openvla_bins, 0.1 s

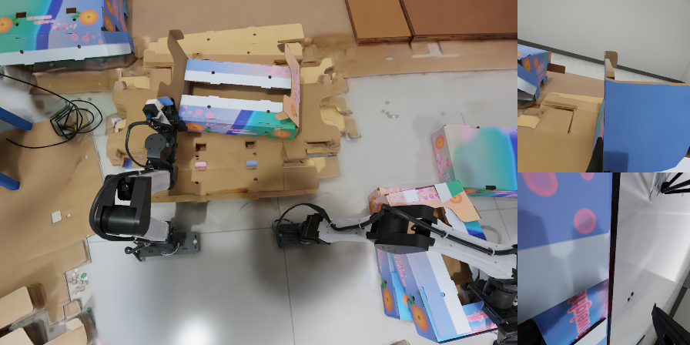R 575 377 742, 8 87 49, 17 47 -87, 91. L -277 -221 918, 2 -97 23, 97 -3 -23, 3. Camera 1017, 3 -36 -93

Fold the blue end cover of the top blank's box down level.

128 129 128 128 128 128 255 128 128 128 128 128 128 0
